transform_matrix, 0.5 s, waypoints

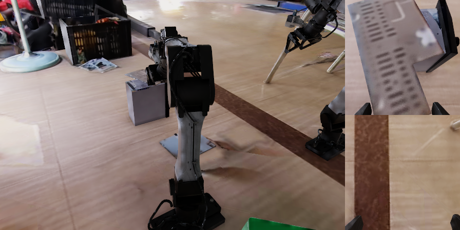R 276 -383 319, 49 -2 -87, -1 -100 1, 95. L 426 210 238, 69 0 -72, -4 -100 -4, 65. Camera -335 581 611, 73 -43 -53, -50 -87 0
right matrix: 0.872 -0.014 0.490 0.276 -0.007 -1.000 -0.015 -0.383 0.490 0.010 -0.872 0.319; gripper: 0.095
left matrix: 0.720 -0.036 0.693 0.426 -0.051 -0.999 0.001 0.210 0.692 -0.036 -0.721 0.238; gripper: 0.065

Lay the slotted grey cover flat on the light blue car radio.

left matrix: 0.712 -0.055 0.700 0.450 -0.042 -0.998 -0.035 0.211 0.701 -0.005 -0.713 0.246; gripper: 0.025
